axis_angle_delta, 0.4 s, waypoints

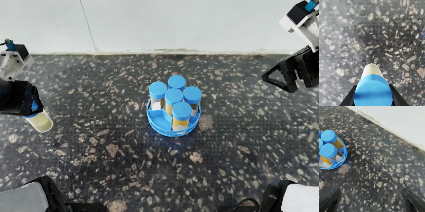R 285 -264 197, 54 39 -75, 58 -82 -1, 94. L 215 311 135, 34 -5 -94, -9 -100 2, 48. Camera -78 -1 547, 59 2 -81, 2 -100 -1

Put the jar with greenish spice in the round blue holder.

right position: 0.0 0.0 0.0; rotation: 0.28 0.64 0.71 0.1
left position: 1.5 -16.6 3.0; rotation: 0.04 0.00 -1.00 22.7; gripper: 0.3
